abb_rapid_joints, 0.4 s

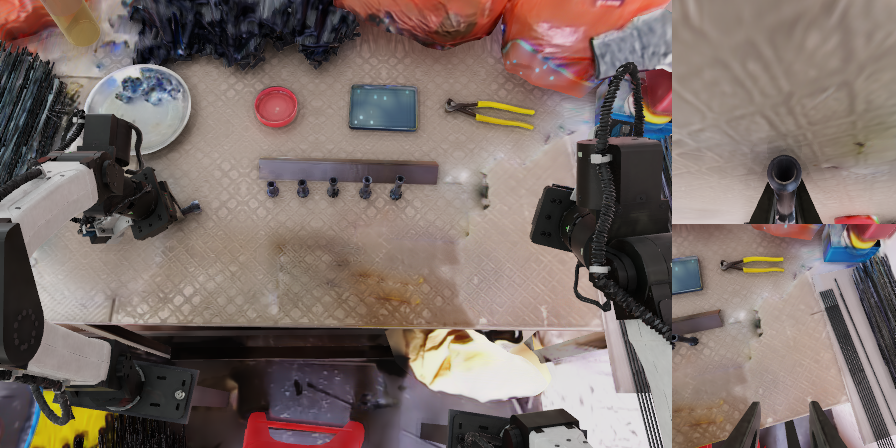R joints 15 68 76 -66 15 17, 285 -271 254, 57 -12 -82, -12 -99 6, 33. L joints 8 92 47 -36 18 -115, 285 292 16, 18 -29 -94, 85 53 0, 13. Camera 8 -14 853, 34 4 -94, 14 -99 1
T_ROB_R: MoveAbsJ [15.3,68.2,76.3,-65.7,15.4,16.7], vmax, fine, tool0;
T_ROB_R: g_MoveTo 33.3;
T_ROB_L: MoveAbsJ [8.4,92.4,47.0,-36.2,18.1,-114.8], vmax, fine, tool0;
T_ROB_L: g_MoveTo 13.1;

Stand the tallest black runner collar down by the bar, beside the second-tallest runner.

T_ROB_R: MoveAbsJ [-1.0,70.3,87.2,-74.9,0.6,0.3], vmax, fine, tool0;
T_ROB_R: g_MoveTo 33.8;
T_ROB_L: MoveAbsJ [8.4,92.4,47.0,-36.3,18.1,-114.8], vmax, fine, tool0;
T_ROB_L: g_MoveTo 0.0;
